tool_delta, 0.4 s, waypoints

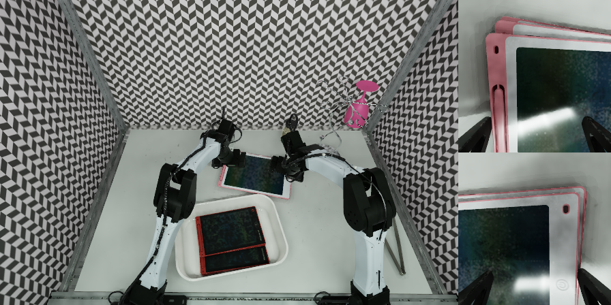R 211 846 586, -14 92 36, 95 23 -22, 88. L 14 847 629, 28 93 25, 95 -24 -18, 89. Camera 882, 0 77 63, 100 0 0

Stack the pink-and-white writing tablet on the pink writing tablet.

R500475510513502497501 L494527516491499505499
